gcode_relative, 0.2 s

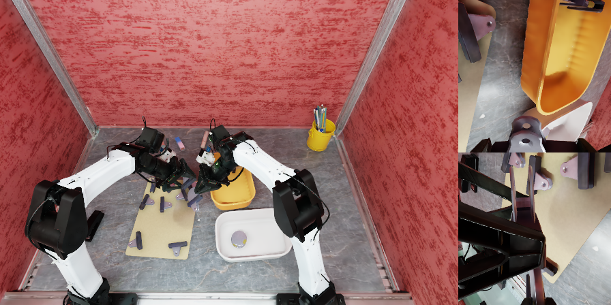R 316 33 152, -23 64 -73, 24 -70 -68, 7. L 358 81 142, 11 -64 -76, 26 -72 65, 59. Camera -128 -62 888, 63 0 -77, 0 -100 0

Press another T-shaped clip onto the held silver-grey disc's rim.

T1 G91 G1 X1.5 Y0.7 Z0.2 A0.3 B-0.1 C-0.4 S0.0
T2 G91 G1 X-1.4 Y0.1 Z-0.4 A0.2 B0.4 C-0.4 S17.8
